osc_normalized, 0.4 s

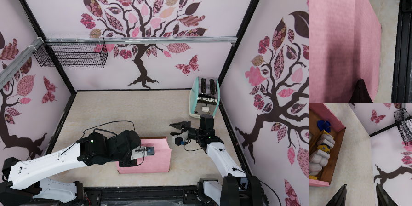R 274 -163 181, 42 85 -31, 53 4 84, 47. L 128 11 236, 34 -40 -85, -93 -5 -35, 0. Camera -143 -54 879, 65 -2 -76, -3 -100 0

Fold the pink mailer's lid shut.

[0.024, -0.086, 0.042, 0.133, -0.183, 0.108, -0.01, 0.339, -0.003, -0.120, 0.006, -0.007, 0.004, 1.00]
